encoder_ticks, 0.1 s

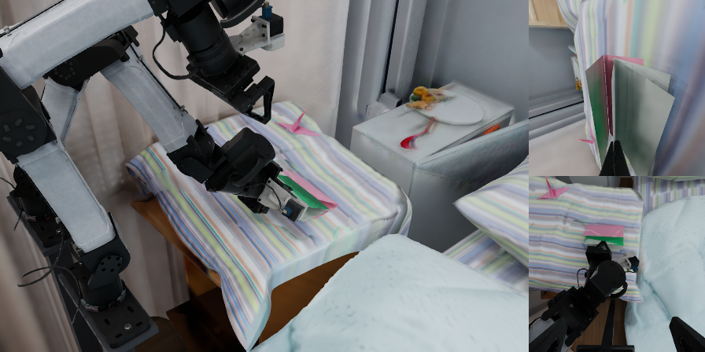R joints -13 76 97 -84 -7 -12, 270 -183 310, 46 1 -89, 1 -100 -1, 95. L joints -45 118 60 16 -34 64, 410 -133 40, 83 -3 -55, -55 4 -83, 0. Camera -158 -761 716, 50 62 -61, 78 -63 0
1900,2910,3152,1088,1972,1910,95,1539,3388,2729,2229,1659,2771,0

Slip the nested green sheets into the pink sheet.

1900,2910,3152,1088,1972,1910,95,1547,3395,2758,2205,1658,2771,0
